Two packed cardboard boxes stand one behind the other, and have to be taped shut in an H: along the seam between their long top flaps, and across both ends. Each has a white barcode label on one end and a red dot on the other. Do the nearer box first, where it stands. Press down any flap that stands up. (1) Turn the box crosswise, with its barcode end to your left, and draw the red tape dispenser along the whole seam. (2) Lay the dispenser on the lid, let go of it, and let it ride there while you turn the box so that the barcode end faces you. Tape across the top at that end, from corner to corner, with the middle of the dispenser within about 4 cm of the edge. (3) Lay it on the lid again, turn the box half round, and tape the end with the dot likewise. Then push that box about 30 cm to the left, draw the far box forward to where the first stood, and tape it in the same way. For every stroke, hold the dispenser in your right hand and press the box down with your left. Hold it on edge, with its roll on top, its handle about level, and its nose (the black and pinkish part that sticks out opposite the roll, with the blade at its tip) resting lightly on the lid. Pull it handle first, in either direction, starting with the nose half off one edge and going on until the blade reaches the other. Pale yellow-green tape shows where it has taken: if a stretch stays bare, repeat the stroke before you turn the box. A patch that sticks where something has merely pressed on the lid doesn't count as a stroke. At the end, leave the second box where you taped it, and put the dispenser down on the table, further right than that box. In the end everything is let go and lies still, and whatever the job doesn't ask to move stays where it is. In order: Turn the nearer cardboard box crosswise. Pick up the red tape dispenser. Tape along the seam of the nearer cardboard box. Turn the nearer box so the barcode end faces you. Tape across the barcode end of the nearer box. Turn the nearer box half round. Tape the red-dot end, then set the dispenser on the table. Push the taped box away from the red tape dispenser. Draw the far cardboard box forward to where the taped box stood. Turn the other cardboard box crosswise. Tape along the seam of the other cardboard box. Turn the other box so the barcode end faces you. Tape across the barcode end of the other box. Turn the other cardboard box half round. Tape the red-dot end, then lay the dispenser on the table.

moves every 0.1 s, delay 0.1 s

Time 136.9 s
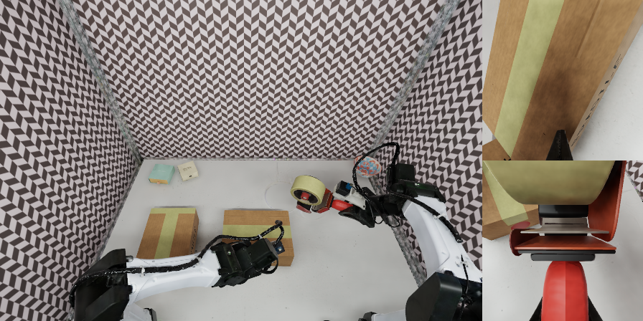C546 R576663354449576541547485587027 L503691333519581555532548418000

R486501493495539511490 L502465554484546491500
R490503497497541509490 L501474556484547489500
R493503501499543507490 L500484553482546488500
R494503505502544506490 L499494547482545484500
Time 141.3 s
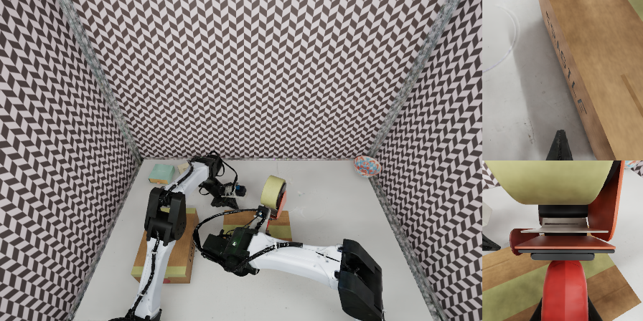C546 R515673342535556575590501457027 L493703378563574477465501406000

hold
hold
hold
hold
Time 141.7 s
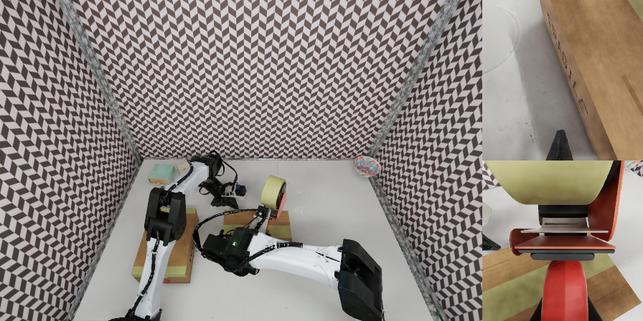C546 R515673342535556575590501457027 L493703379563574477465501406000

hold
R498506500
R496512501
R495521502
R495530502
R497534501
R498533500
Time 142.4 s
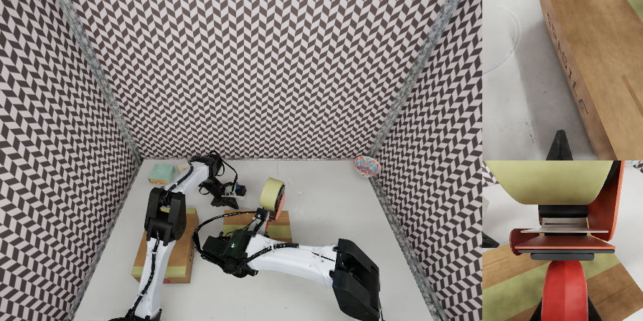C546 R515678342535556575590501457027 L493703379563574477465501406000

R498528501
R499524501499500501490
R499519500
R500516500
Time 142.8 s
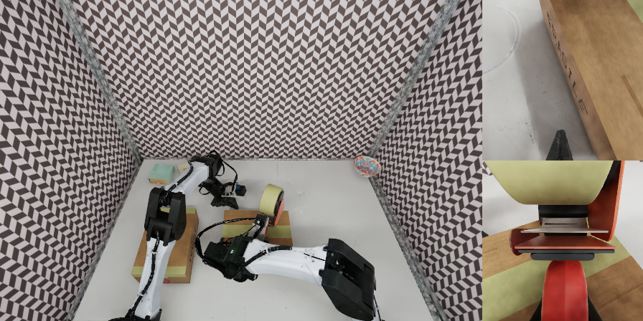C546 R515685342535556575590501457027 L493703379563574477465501406000

R501513500499500499524
R501510500498500499524
R502509499498501498531
R502517494492501500511
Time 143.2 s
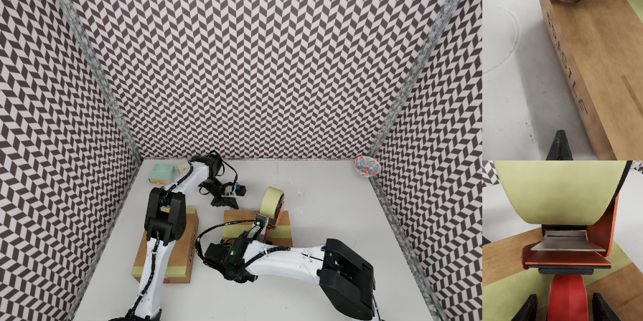C546 R515683344536549579591501458051 L493703379563574477465501406000

R502518488489502501506
R502516484487502501500
R499508477486502501500
R494500472485501502500
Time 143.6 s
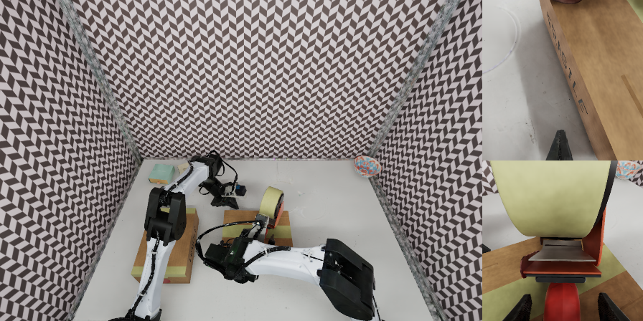C546 R516681344538546580591500457059 L493703379563574477465501406000

R488494468483497505500
R486493465481492507500
R490493458478481511500
R492491452474470516500
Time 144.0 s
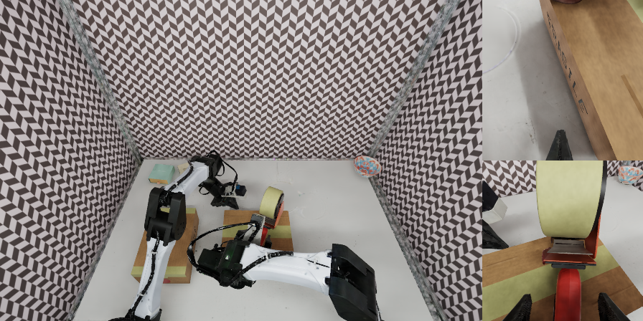C546 R512672339532546583593502463059 L493703379563574477465501406000

R499506449474460517487
R497522451476453518487
R495548458481449513476
R489560464485447511483
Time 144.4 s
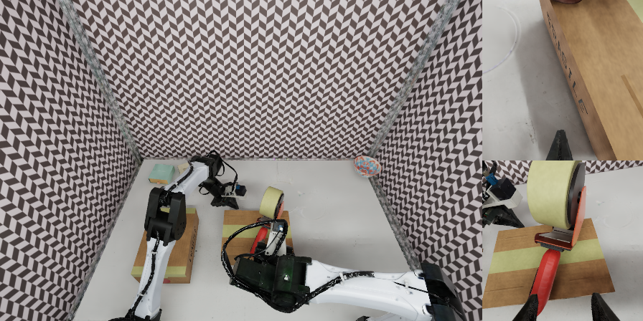C546 R522667327501556583599511491043 L493703379563574477465501406000

R484562474493447508473
R482555483499447508481
R482546492506452505483
R482537497511455502492
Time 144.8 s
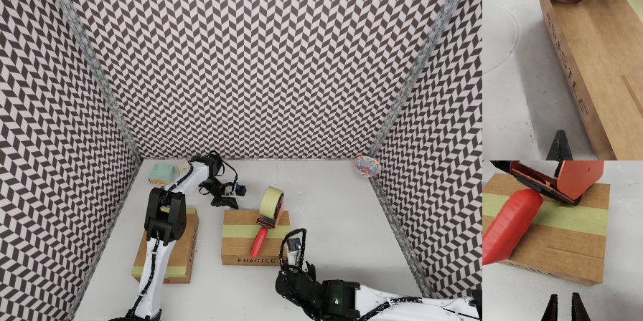C546 R533687323475560576596507525010 L493703379563574477465501406000

R482529496507464501492
R484524494503472501500
R476510490500477505500
R472505488497480507500
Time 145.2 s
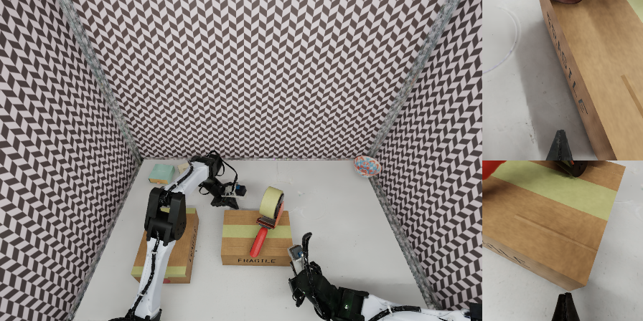C546 R539699326469557576591494542000 L493703379563574477465501406000

R471502486495482509500
R473503486494483509500
R474503485494484509500
R475504485493484509500
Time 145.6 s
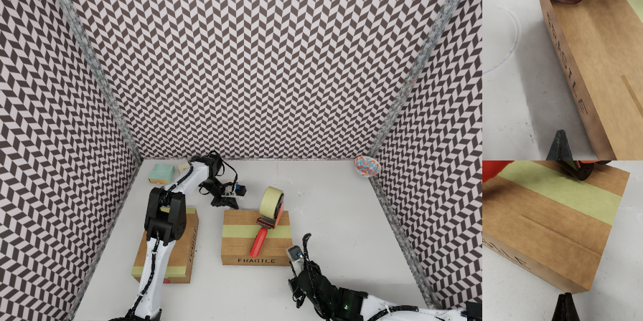C546 R538699326467555576589492544000 L493703379563574477465501406000

R476505485493485508500
R478505486493486508500
R480504487494488507500
R484502488494489506500
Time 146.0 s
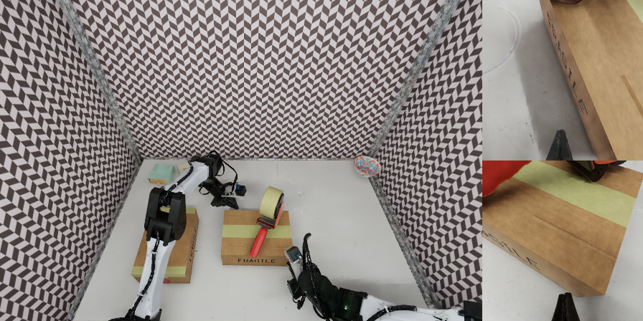C546 R535699325461555574587496549000 L493703379563574477465501406000

R486502489495491504500
R490502491496493503500
R492502493497495502500
R495501495498496501500
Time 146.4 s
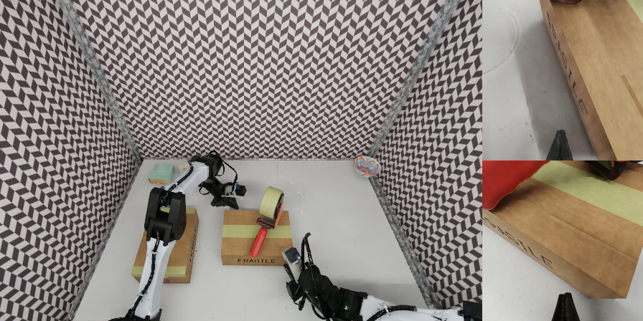C546 R533700324455556570584501554000 L493703379563574477465501406000

R497501497
R499501498
hold
hold
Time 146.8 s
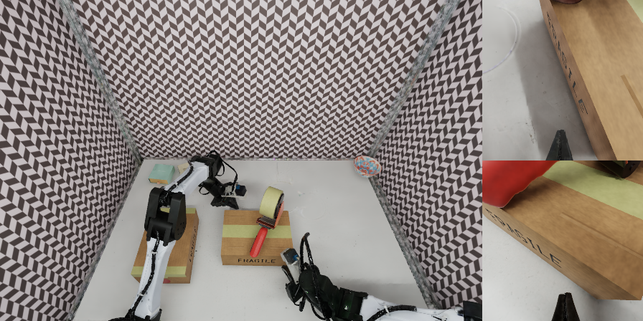C546 R531700323452556567582502557000 L493703379563574477465501406000

hold
R504499505500506500500 L500499498
R506499510500512501500 L500498497501499499500
R505499515500517501500 L501496493
R502497518500521502500 L502494489502499499500
R495492519501513502500 L500493488503496499500
